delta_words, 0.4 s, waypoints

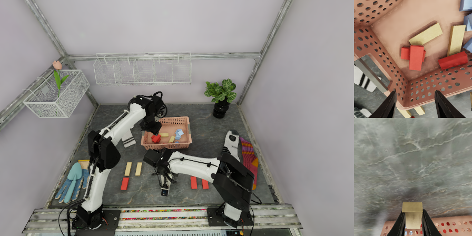R -41 736 253, 2 97 26, -99 -1 13, 24. L -143 667 445, -1 100 7, 89 4 -45, 54. Camera 790, 0 77 64, 100 0 0

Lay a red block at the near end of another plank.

R tipright 1 close 24 L right 8 down 21 away 11 cw 3 tipleft 1 open 1
